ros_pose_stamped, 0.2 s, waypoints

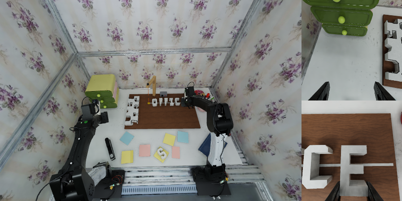R 519 -256 50, 56 -3 -83, -3 -100 2, 36. L 323 361 186, 70 10 -71, 14 -99 0, 68. Camera -124 35 866, 64 0 -77, -2 -100 -2
right_pose: {position: {x: 0.5192, y: -0.2562, z: 0.0504}, orientation: {x: 0.956, y: -0.011, z: 0.292, w: 0.014}}
right_gripper: {position: 0.0357}
left_pose: {position: {x: 0.3234, y: 0.3606, z: 0.1863}, orientation: {x: -0.922, y: -0.064, z: -0.381, w: 0.028}}
left_gripper: {position: 0.0677}

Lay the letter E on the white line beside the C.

right_pose: {position: {x: 0.5239, y: -0.2496, z: 0.0400}, orientation: {x: 0.954, y: -0.006, z: 0.300, w: -0.001}}
right_gripper: {position: 0.0294}
left_pose: {position: {x: 0.3234, y: 0.3606, z: 0.1863}, orientation: {x: -0.922, y: -0.064, z: -0.380, w: 0.028}}
left_gripper: {position: 0.0684}
